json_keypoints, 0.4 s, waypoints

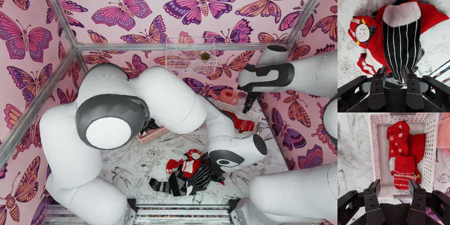R 451 -333 232, 0 0 -100, 89 -45 0, 50. L 156 -98 118, 8 38 -92, -81 -51 -28, 30. Camera -136 61 890, 64 1 -77, 1 -100 0
{"right": {"points": [450.2, -332.4, 352.4, 419.5, -316.8, 232.3, 482.1, -348.3, 232.6]}, "left": {"points": [146.1, -143.0, 229.0, 135.7, -110.3, 111.4, 176.2, -84.8, 125.5]}}

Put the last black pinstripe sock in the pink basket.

{"right": {"points": [450.0, -332.6, 352.6, 419.1, -317.0, 232.5, 481.9, -348.5, 232.8]}, "left": {"points": [141.4, -147.1, 187.5, 131.7, -114.7, 69.7, 171.8, -88.6, 84.1]}}
